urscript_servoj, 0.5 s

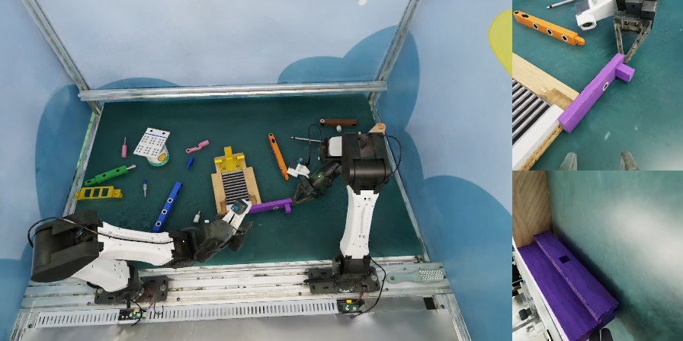R joints -1 124 70 -69 -44 -38, 259 -194 22, -37 70 -60, 20 -57 -79, 0. L joints -75 81 27 22 -26 -16, 163 -27 105, 62 -62 -48, -71 -70 0, 29. Camera -196 -40 946, 54 -3 -84, -5 -100 0
servoj([-0.0147, 2.1649, 1.2256, -1.1981, -0.7691, -0.6568]) # right
rq_move(255) # right
servoj([-1.3154, 1.4200, 0.4719, 0.3865, -0.4524, -0.2779]) # left
rq_move(174) # left

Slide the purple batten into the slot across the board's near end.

servoj([-0.0121, 2.1505, 1.2202, -1.1816, -0.7801, -0.6515]) # right
rq_move(176) # left
